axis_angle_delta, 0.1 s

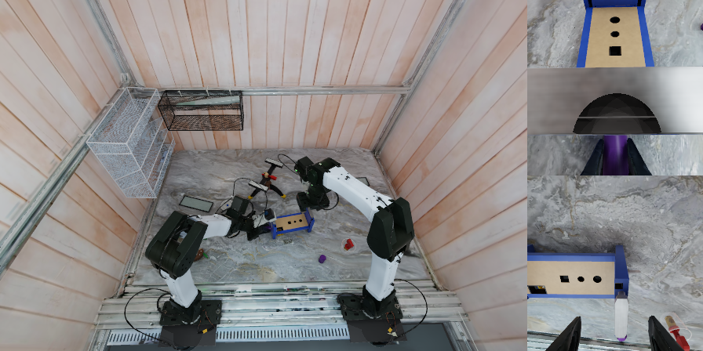R 318 -128 124, 1 1 -100, 18 -98 -1, 59. L 288 39 29, 13 -75 -65, -99 -17 0, 20. Camera -117 59 880, 63 -1 -78, -2 -100 0

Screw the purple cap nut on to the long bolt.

right position: -3.9 -1.2 0.8; rotation: -0.26 0.43 -0.87 4.2; gripper: 6.0
left rotation: 0.16 0.83 -0.53 0.1; gripper: 0.6
